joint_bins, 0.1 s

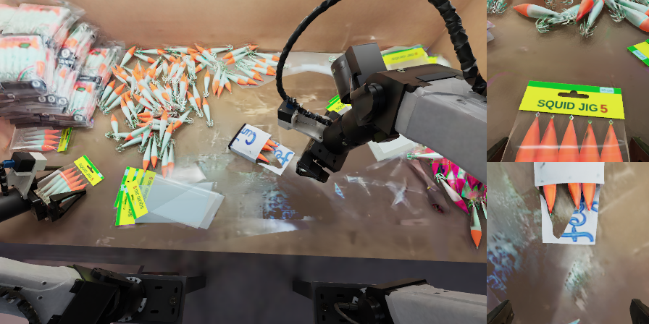R joints 14 88 60 -50 -13 -46, 286 -124 94, 14 26 -95, 87 -49 -1, 92. L joints 67 122 65 -53 53 113, 237 439 14, 66 -50 -56, -60 -80 2, 92. Camera 56 -1 549, 42 4 -91, 4 -100 -2

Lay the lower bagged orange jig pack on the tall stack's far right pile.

128 128 128 128 128 128 255 128 128 130 126 128 129 254
